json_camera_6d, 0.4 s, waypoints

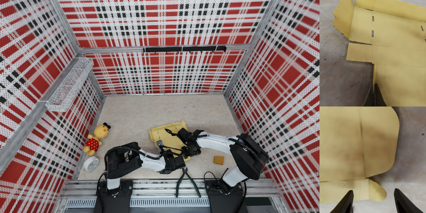R 193 312 846, 5 63 77, 96 -24 13, 61. L 29 298 865, -5 -16 99, 94 -35 -1, 2. Camera 884, -2 -64 -77
{"right": {"position": [0.193, 0.312, 0.846], "rotation": [-0.271, -0.738, 0.618, 0.961, -0.241, 0.133], "gripper": 0.061}, "left": {"position": [0.029, 0.298, 0.865], "rotation": [-0.348, -0.923, -0.163, 0.936, -0.351, -0.012], "gripper": 0.002}}

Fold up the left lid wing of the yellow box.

{"right": {"position": [0.194, 0.312, 0.846], "rotation": [-0.270, -0.736, 0.621, 0.961, -0.242, 0.131], "gripper": 0.058}, "left": {"position": [0.029, 0.298, 0.865], "rotation": [-0.348, -0.923, -0.162, 0.936, -0.351, -0.011], "gripper": 0.000}}
